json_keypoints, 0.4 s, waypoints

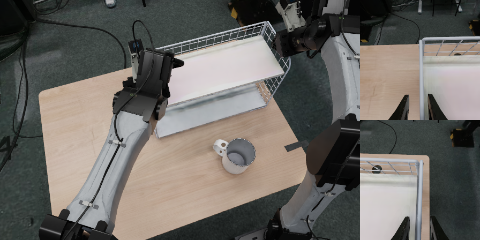R 469 -405 239, 63 1 -78, 3 -100 2, 28. L 467 -5 233, 74 0 -67, -1 -100 -2, 27. Camera 59 30 812, 42 -14 -90, -32 -95 0
{"right": {"points": [393.5, -406.0, 332.2, 468.1, -381.4, 238.4, 469.7, -428.9, 239.3]}, "left": {"points": [378.0, -5.1, 313.3, 467.0, -28.0, 232.6, 467.4, 18.9, 233.4]}}

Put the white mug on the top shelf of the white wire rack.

{"right": {"points": [392.9, -406.3, 339.7, 468.7, -379.3, 247.0, 469.1, -431.0, 246.7]}, "left": {"points": [376.8, -6.3, 322.6, 466.5, -32.2, 243.0, 466.7, 19.3, 243.0]}}
